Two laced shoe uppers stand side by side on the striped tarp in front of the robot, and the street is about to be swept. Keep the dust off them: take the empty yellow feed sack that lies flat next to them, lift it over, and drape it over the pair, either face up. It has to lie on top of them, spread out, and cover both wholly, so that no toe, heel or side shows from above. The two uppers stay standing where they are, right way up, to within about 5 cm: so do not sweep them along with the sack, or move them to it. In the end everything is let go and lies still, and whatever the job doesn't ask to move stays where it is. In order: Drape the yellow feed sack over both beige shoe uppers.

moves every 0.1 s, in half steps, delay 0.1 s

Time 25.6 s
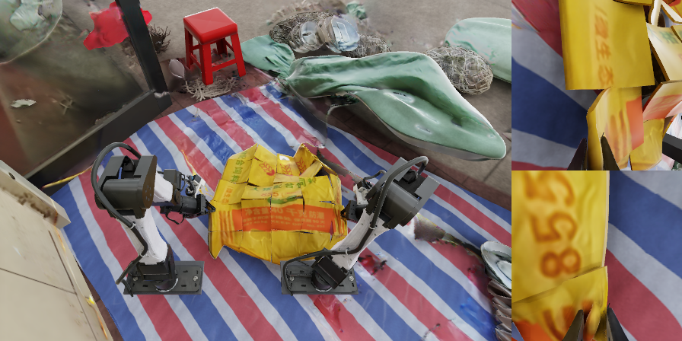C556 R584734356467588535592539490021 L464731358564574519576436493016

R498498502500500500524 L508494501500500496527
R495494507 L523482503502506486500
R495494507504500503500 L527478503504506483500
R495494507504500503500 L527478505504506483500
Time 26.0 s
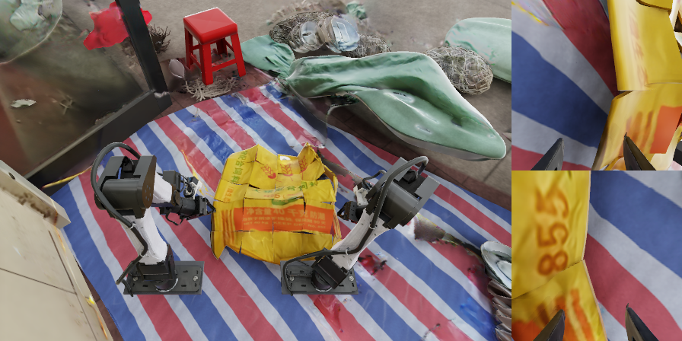C556 R585735355469589533592537489050 L461733357558579520581441497049

R495494507504500503500 L527480503504506483500
R495494507504500503500 L521482504504506485500
R497494506 L517486504503504490500
R498496504 L511490505501502494500
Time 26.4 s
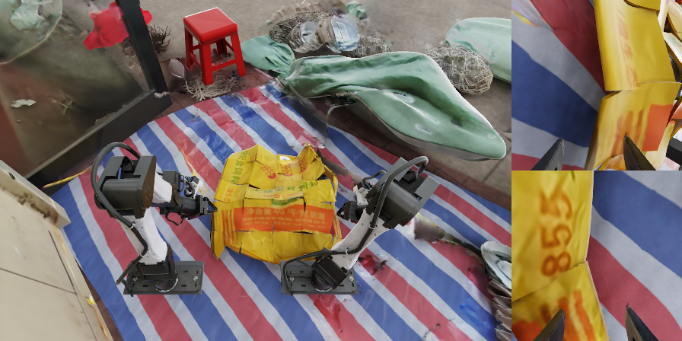C556 R585734356468588534592538489050 L463732358562576520578437496049

R500496502 L505494505
R507484495 L490484501
R512470486 L475474497
R522446485 L465454494506502501500
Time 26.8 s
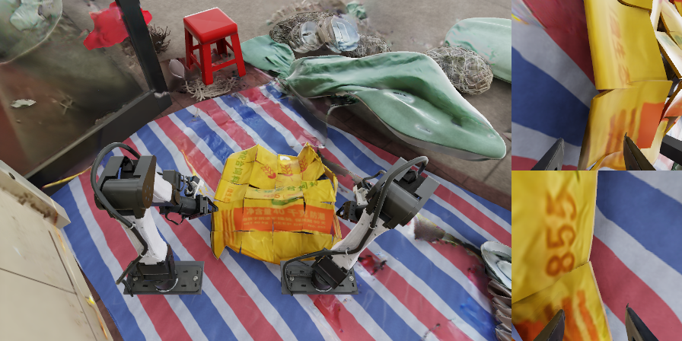C556 R583734355465588533591540488050 L463730356565574518576435497049

R537426491509498491500 L458440501510502503500
R546396500511496489500 L458412505512504503500
R547376504512496486500 L461392507515504504500
R544362511512496484500 L467376514517504504500
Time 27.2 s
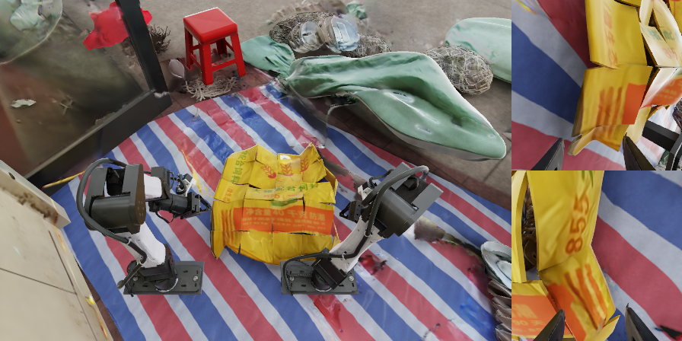C556 R584722350462587531589544486050 L458720353565574515575434500049

R538358514514496482500 L476372517519504506500
R524362529514494480500 L492376521518502514500
R511364543513494476500 L507380521519498522500
R493376561515494472500 L521394526516492534500
